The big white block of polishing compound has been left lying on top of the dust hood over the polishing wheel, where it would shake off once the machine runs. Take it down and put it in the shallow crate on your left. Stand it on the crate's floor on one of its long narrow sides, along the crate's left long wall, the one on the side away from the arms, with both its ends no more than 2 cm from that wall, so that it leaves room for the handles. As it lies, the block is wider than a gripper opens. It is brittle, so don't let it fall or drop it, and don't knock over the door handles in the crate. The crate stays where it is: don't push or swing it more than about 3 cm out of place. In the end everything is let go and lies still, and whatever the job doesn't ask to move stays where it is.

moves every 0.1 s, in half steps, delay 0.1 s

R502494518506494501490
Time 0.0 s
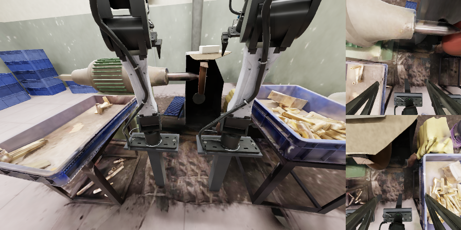C533 R571514395504589545599503486092 L472513406502589545600501493092

R505490539512488501490
R509480565520478502477
R509470579526470504482
R504464569526472502492
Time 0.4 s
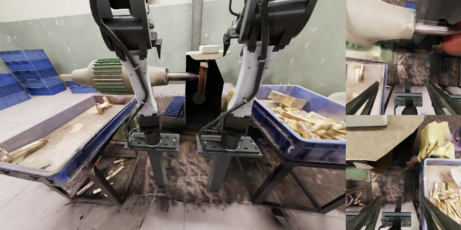C533 R573514402500587549600505492065 L472513406502589545600501493092

R500456570530468503482
R501450578534464503482
R502454568530470503492
R500458570530468503482
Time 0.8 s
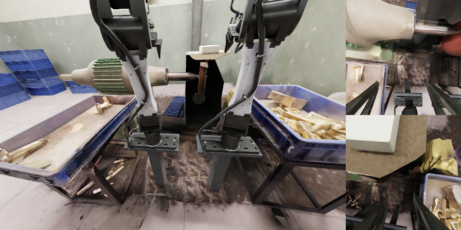C533 R575512414491581558600507506047 L472513406502589545600501493092

R500452576534466501482
R500452566532470501492
R499456562530470503482
R499454558528472502482
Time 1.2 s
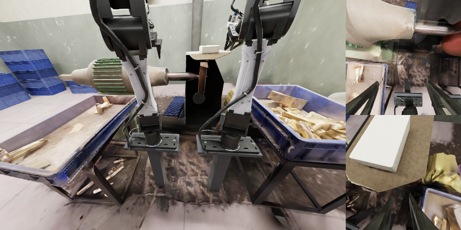C533 R576509424482574565598508519021 L472513406502589545600501493092

R501452558528472500491
R500458548526476500500
R501460540524480500494
R499462532522482500494
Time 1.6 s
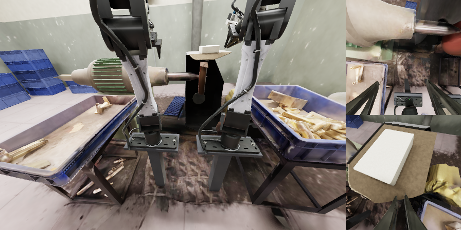C533 R577507432474568569595507530008 L472513406502589545600501493092

R502464528520484500500
R502466526518486500500
R502466522518488500500
R502468522516490499496
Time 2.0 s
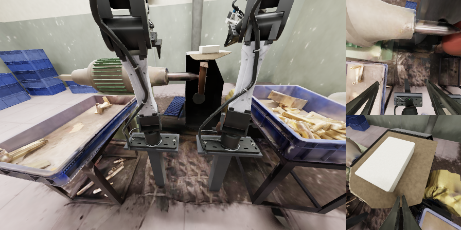C533 R577506436469564570593506535003 L472513406502589545600501493092

R502468522516490499500
R502470518516490497500
R503472512514492497500
R503472508512494497500
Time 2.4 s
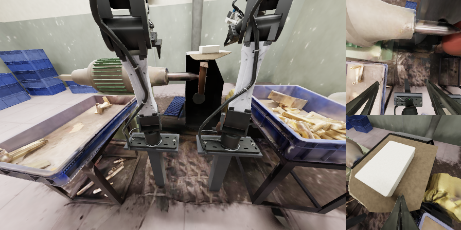C533 R577505438467562571592506538000 L472513406502589545600501493092

R503472506510496499500
R503476506510496499500
R504478504508496499500
R502480504508496499500
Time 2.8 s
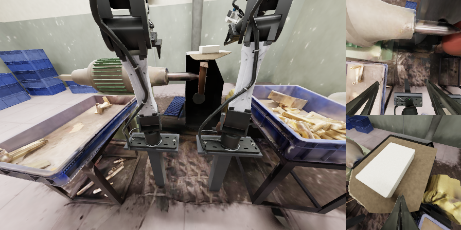C533 R577504439467561572592505539000 L472513406502589545600501493092

R502480504508496499500
R502480502508498499500
R502480502508498499500
R502480502508498499500
R502480502508498499500
R502480502508498499500
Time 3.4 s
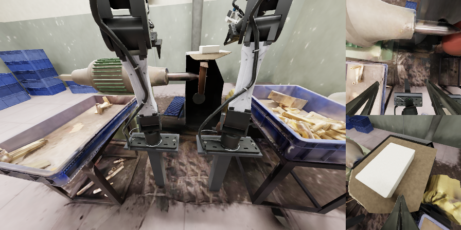C533 R577504439467561572592504539000 L472513406502589545600501493092

R502482502508498501500
R500484500506498501500
R498486500
R498488500
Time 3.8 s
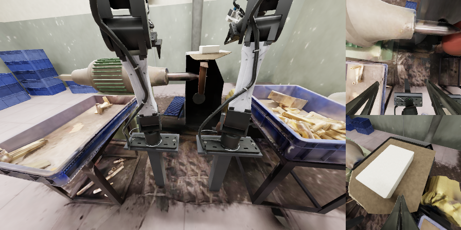C533 R577503439466560573592504539000 L472513406502589545600501493092

R500488500
R500490500
R500492500
R500496500
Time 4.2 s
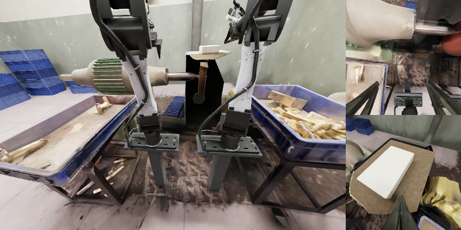C533 R577502439466559573592504539000 L472513406502589545600501493092

R500496500
R500496500
R500496500
R500496500
R500496498
R496510504 L505498508501498492500
R493522507 L511498515504496482500
R480542502 L522494528507492468500
R464544495 L527488536510486457500
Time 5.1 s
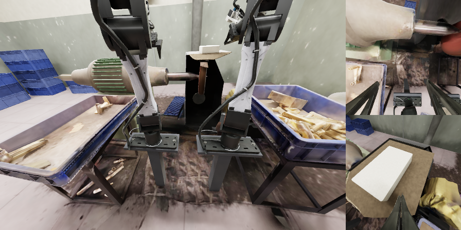C533 R578506442467558574592503539000 L473513408506589546600497493092

R451522482 L533488541511484447500
R440502473 L535490541509482443500
R434492468 L539492537509484441500
R430492468 L539494535505484438500
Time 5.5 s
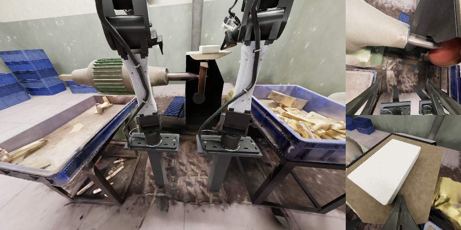C533 R572509440466558574591503541000 L477511415522582554597474500092

R426498474 L539494531505484438500
R412500476 L538492531505484438500
R407500482 L538492527503486438500
R407502484496498504500 L536486523505486438500
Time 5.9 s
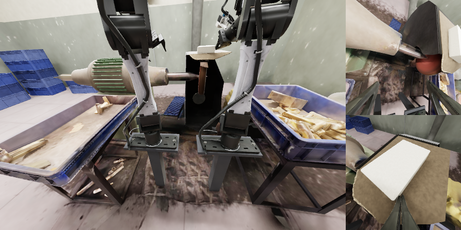C533 R562508437468558575592500539000 L482512423538571560586449505092

R410504490496500504500 L536482521505486436500
R414506495 L537478517505486436500
R422506499496502504500 L533476513503486440500
R432506502496502504500 L530480507501488446500
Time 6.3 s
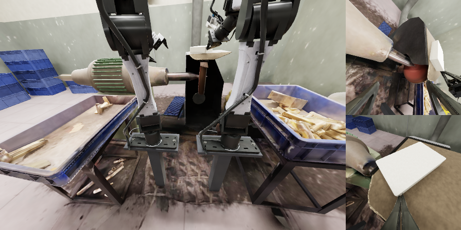C533 R549508438467558574591500541000 L486511430550554568569428506092

R442508501496502504500 L526482502498490454500
R460508499496502504500 L523486494497494466500
R466510499 L521484494496496472500
R468510501 L518484496500498474500
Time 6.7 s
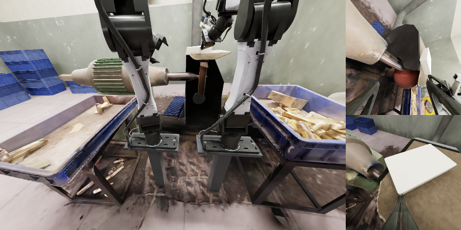C533 R544508439467558574592501540000 L488510432554545571555417511092

R464510503 L518484498502498476500
R463510505 L519486494502500478500
R465510505 L519486494502500480500
R465510507 L517484493502500482500
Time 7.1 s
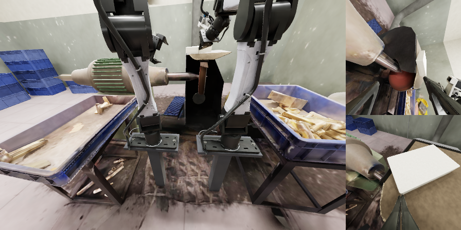C533 R541508439467558574592501539000 L489510434556538573547412510092

R467510509 L517486493502500482500
R471510510 L513486491501500486500
R479508508 L511488487501502490500
R485508509 L509486487502502494500
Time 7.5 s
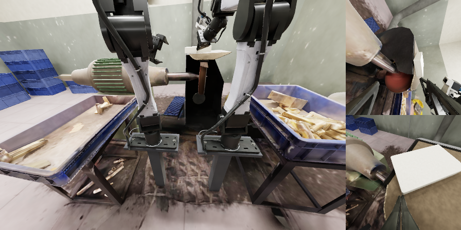C533 R538508439466558574592502540000 L490510435557536574541410512092

R487508509 L509484487504504496500
R487508509 L509484489504504496500
R487506509 L509484489504504496500
R487508509 L509484489504504496500
R487506509 L509484489504504496500
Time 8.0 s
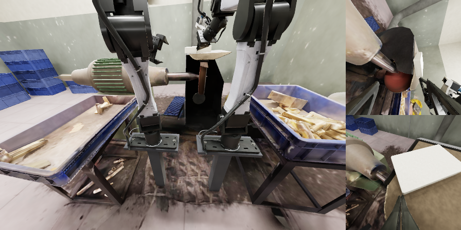C533 R538508439466559574592502540000 L490510435557536574540409512092

R487506507 L509484489504504496500
R487506507 L509484489504504496500
R487506507 L509484489506504499500
R487506507 L509484489506504499500
R487506507 L509486489506504499500
R494506505 L509486489504504498500
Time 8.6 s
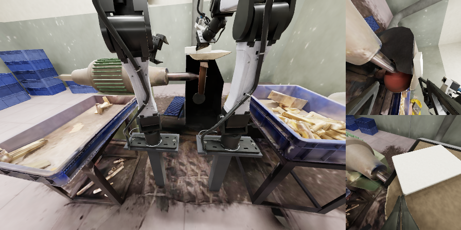C533 R537509440466559573591503541000 L490510435557535574540409512092

L509486489504504498500
R502494502 L507486489504504498500
R502496500 L507486489504504498500
R502496500 L507486489504504498500
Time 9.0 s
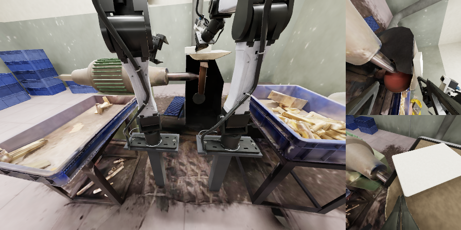C533 R537510440466559573592503540000 L490510435557535574540409512092

R500494500 L507486489504504498500
R500494500 L507486489504504498500
R502494500 L507488489
R500494500 L505492492
R500494500 L502498496
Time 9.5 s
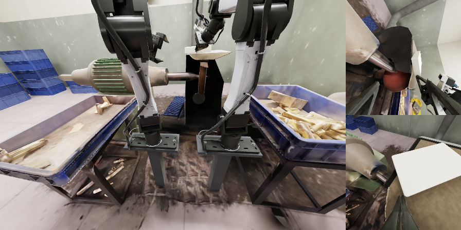C533 R537510440466559573592503540000 L491508434559534574540409510092

R500494500
R500494500
R511494491 L503500508501498494500
R521494484 L507500517501496490500
R540494475 L510500529502494482500
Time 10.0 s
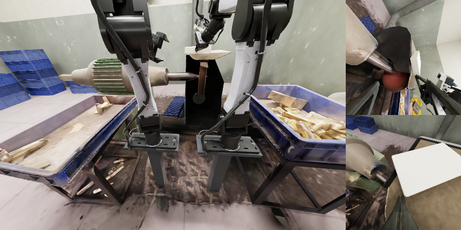C533 R537510440466560573592503540000 L492507435559531575539408507092

R555492469 L511504539498492476500
R563494487 L510512547494490471500
R567496512 L508522553491488469500
R528498522 L505526555489486469500
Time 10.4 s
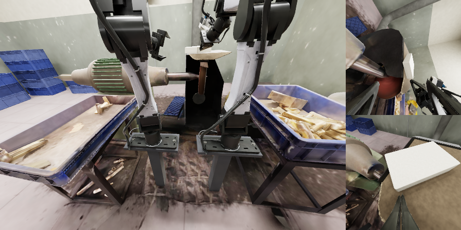C533 R545509440468559574593503538000 L495503440562518577528404500092

R498500528500494498500 L505526557487484467500
R474500520 L503524558489484467500
R465496515 L503524558489484467500
R457496514 L501524560489482467500
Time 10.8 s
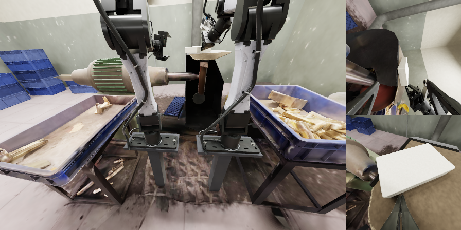C533 R544509444467559573592502539000 L498503447561507579513401498092

R456498520 L501524560489482467500
R452498526 L494524546488486477500
R453498530 L489528531485488485500
R459500529 L488520521491490491500
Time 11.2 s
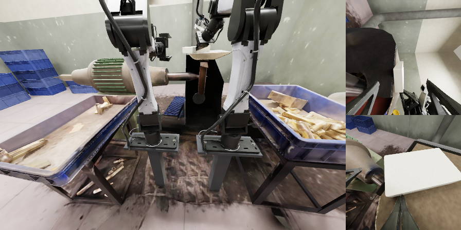C533 R537509448467560573592501540000 L499503453558502581501400501092

R468502527 L491516517492492495500
R474502524 L491518517494492498500
R485502517 L491518517494492498500
R487502515 L491518517494492498500
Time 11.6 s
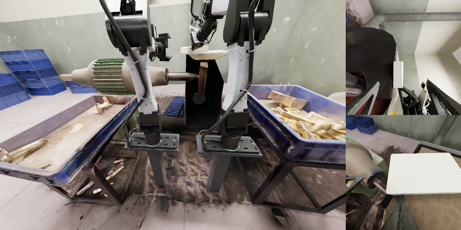C533 R532509451467560573592502540000 L499503453558502582500400502092

R489500515 L493518515494494499500
R487502517 L493518515496494500500
R487502517 L493516515496494500500
R487504515 L493518515496494500500
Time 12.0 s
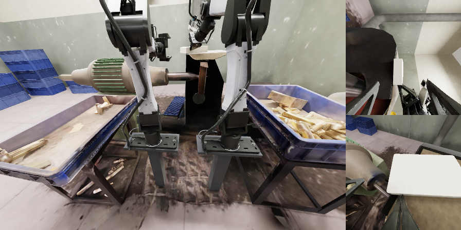C533 R530508454467559573592502540000 L499503453557502582500400502092

R489504513 L493518515496494500500
R491504509 L493518515496494500500
R496504506 L493518515496494500500
R498506502 L493518515496494500500
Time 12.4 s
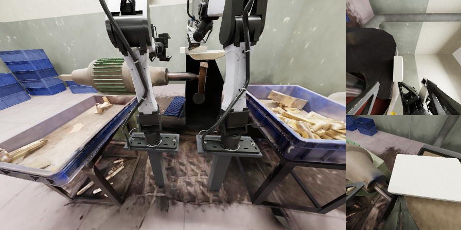C533 R529508455467559574592502540000 L498504453557502582500400502092

R498506502 L493514513496494500500
R498506502 L495508508
R500506502 L498502504
R500506502
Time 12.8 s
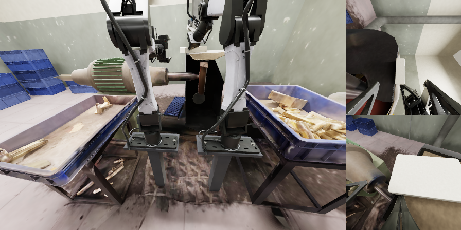C533 R529508455467559574592502540000 L498505455555503583500400504092

R498506502
R498504502
R498506502
R498506502
R500506502
R500506502
R498506502
R500506502
R500506502
R500506502
R500506502
R500506502
R500506500
R500506500
R500504500
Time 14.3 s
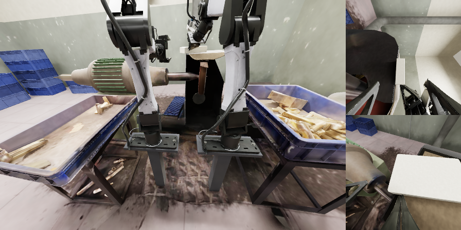C533 R529508455467559574592502540000 L498506455555503584499400504092

R500504500
R500504500
R500504500
R493506507
R487508515502500500500
R476508528504500502500
R471504538506500502500
R472502542506502502500
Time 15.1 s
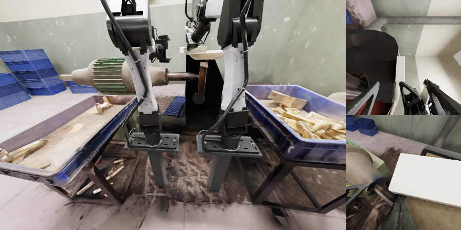C533 R525510459465558574591502541000 L498506455555503584499400504092

R479500540506502502500
R485496533506504502500
R494494522504504502500
R498492520
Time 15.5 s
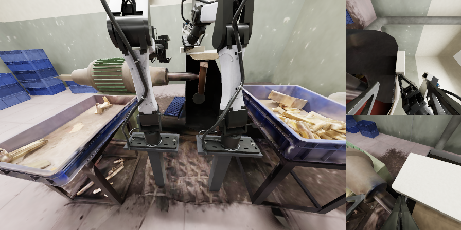C533 R521511464465557574591503541000 L498506455555503584499400504092

R500492520506504501500
R500494520
R502494520
R500494522504502500500
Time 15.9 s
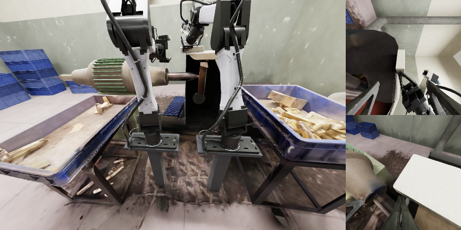C533 R520510467464555575591502541000 L498506455555503584499400504092

R502496520
R505496512
R505496506
R508498503
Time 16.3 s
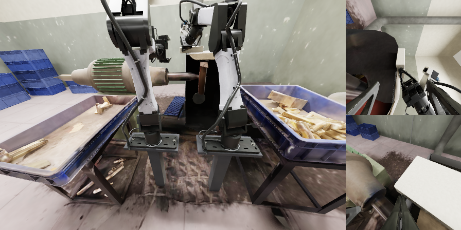C533 R519510469464554576591502541000 L498506455555503584499400504092

R508498503
R508498503
R508498503
R508498503
R508498501
R508498501
R508498501
R508498501
R508498501
R508498501
R508498501
R508498501
R508498501
R508498501
R508498501
R508498501
R508498501
R508498501
R506498501
R508498501
R506498501
R506498501
R518492477
R530486456
R549476438 L506500502
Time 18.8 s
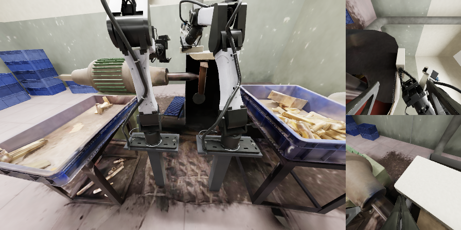C533 R519513468464556574591503541000 L498506455555503584499400504092

R564450429508502501500 L509500507
R580436429510502501500 L511500509
R559448443510498501500 L507496509
R553462444506494501500 L509494511502500500500
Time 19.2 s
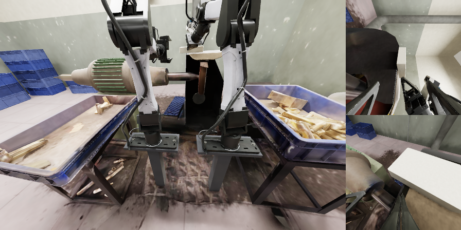C533 R530506460468554578593502537000 L500507456556504583500400505092

R555476442500492500500 L515494515
R568474435500492500500 L521496518
R551468446504492500500 L515496515
R545464442506490501500 L511492515
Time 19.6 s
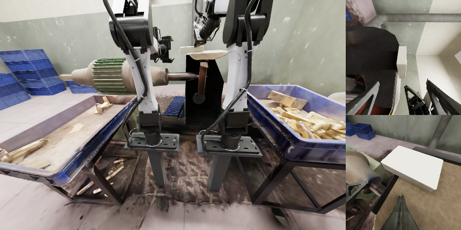C533 R540503454469555577593503536000 L503507458557504582500400505092

R541468441504490500500 L511492515
R547472442504492500500 L513492515
R539472447504492500500 L511494513
R528476452504490500500 L507492513502498500500
